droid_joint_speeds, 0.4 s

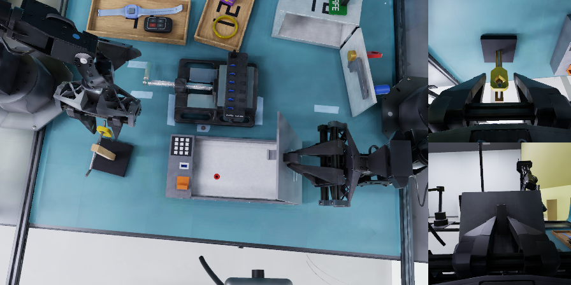R joints 45 14 61 -140 99 170, -153 -128 212, -3 94 34, 100 3 -1, 14. L joints -4 -14 46 -28 62 -71, -104 244 110, -41 7 -91, -16 -99 0, 42. Camera -250 14 790, 20 1 -98, 8 -100 1

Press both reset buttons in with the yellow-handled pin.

[0.00, 0.00, 0.00, 0.00, 0.00, 0.00, 0.89, 0.00, 0.00, 0.00, 0.00, 0.00, -0.01, 0.81]
